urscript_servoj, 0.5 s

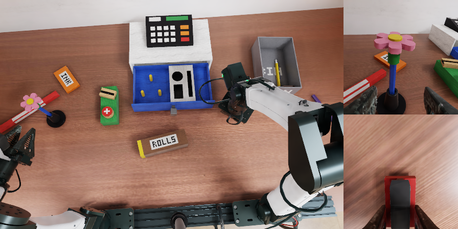R joints 11 107 59 -37 6 50, 325 -202 21, 10 -10 -99, -62 -78 2, 25. L joints 66 96 36 10 79 45, 269 448 146, 95 -28 -15, -27 -96 9, 41. Camera 72 30 786, 32 -2 -95, -7 -100 0
servoj([0.1859, 1.8713, 1.0383, -0.6524, 0.1102, 0.8669]) # right
rq_move(190) # right
servoj([1.1468, 1.6828, 0.6255, 0.1832, 1.3752, 0.7769]) # left
rq_move(146) # left

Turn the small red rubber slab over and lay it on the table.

servoj([0.1636, 1.2592, 0.7513, -0.5232, -0.4243, 1.0850]) # right
rq_move(255) # right
servoj([0.9347, 1.3051, 0.7846, -0.1456, 1.3774, 0.9794]) # left
rq_move(134) # left
